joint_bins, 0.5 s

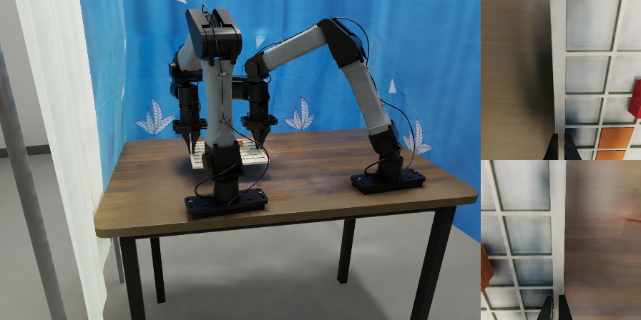R joints 51 119 91 -65 -2 55, 239 68 63, -5 -1 -100, -7 -100 1, 7. L joints 10 93 59 -58 -1 14, 256 276 64, -5 1 -100, -7 -100 0, 7. Camera -798 414 482, 89 -24 -39, -27 -96 0

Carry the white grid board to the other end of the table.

75 73 56 141 128 74 0 42 139 139 125 130 41 0
